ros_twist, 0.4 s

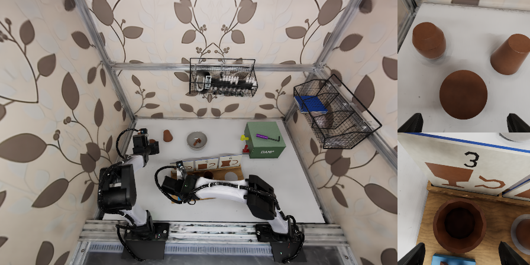R 209 139 101, 60 13 -79, 26 -96 4, 76. L 429 361 98, 76 8 -64, 11 -99 0, 85. Camera -124 55 898, 63 1 -77, 1 -100 -1

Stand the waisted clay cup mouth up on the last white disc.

right_twist: {linear: {x: 0.001, y: 0.000, z: 0.000}, angular: {x: 0.00, y: 0.01, z: 0.00}}
right_gripper: {position: 0.076}
left_twist: {linear: {x: 0.000, y: 0.000, z: -0.001}, angular: {x: 0.00, y: 0.00, z: 0.00}}
left_gripper: {position: 0.086}
